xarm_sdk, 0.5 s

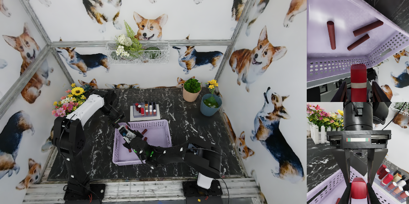R 266 92 175, 81 55 -19, 58 -74 33, 22. L 299 106 154, -28 -57 -77, 58 -74 34, 39. Camera -129 -44 889, 64 -2 -77, -3 -100 0
right.set_servo_cartesian([265.5, 91.8, 175.4, 119.4, -67.8, 96.7])
right.set_gripper_position(205)
left.set_servo_cartesian([298.9, 106.2, 153.6, 156.2, 32.5, 24.5])
left.set_gripper_position(355)

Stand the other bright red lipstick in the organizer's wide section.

right.set_servo_cartesian([272.7, 90.7, 177.8, 123.1, -67.9, 92.7])
right.set_gripper_position(105)
left.set_servo_cartesian([311.3, 131.2, 179.3, 155.9, 31.4, 24.4])
left.set_gripper_position(357)
